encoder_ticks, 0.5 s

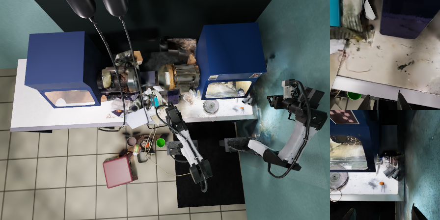R joints -20 75 102 -86 -10 -16, 261 -267 351, 55 0 -83, 0 -100 0, 59. L joints 20 61 39 -44 7 6, 232 275 107, 43 3 -90, 21 -98 7, 28. Camera 74 336 1190, 18 -1 -98, -6 -100 0
1825,2898,3214,1069,1931,1865,59,2278,2745,2492,1546,2132,2120,28

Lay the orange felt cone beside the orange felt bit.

1825,2898,3214,1069,1931,1865,60,2508,2849,2590,1530,2232,2160,28
